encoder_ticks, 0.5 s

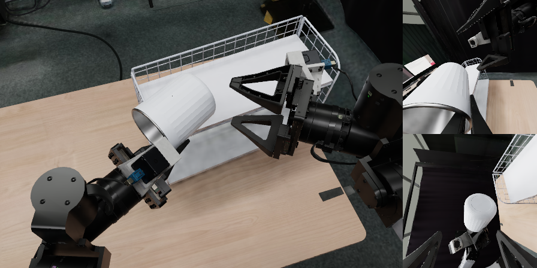R joints 1 61 58 -4 -52 81, 314 -92 379, 60 80 -7, -1 -9 -100, 94. L joints -19 67 46 20 43 25, 308 0 329, 46 -89 -2, -81 -41 -42, 8. Camera 54 43 785, 49 -15 -86, -29 -96 0
2056,2739,2707,1999,1456,2975,94,1830,2815,2576,2271,2540,2337,8

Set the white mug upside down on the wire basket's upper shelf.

2068,2721,2686,2028,1471,2988,94,1836,2817,2575,2360,2564,2351,0
